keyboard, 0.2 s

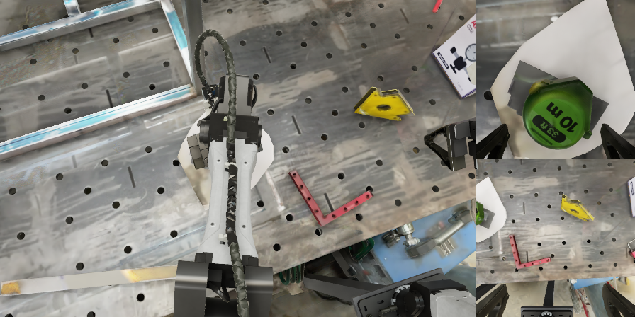R 361 476 182, -13 90 41, 96 2 28, 93. L 10 710 229, -8 97 23, 95 0 31, 93. Camera 743, 6 96 28, 100 -6 0

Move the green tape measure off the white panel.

L> f10 w1
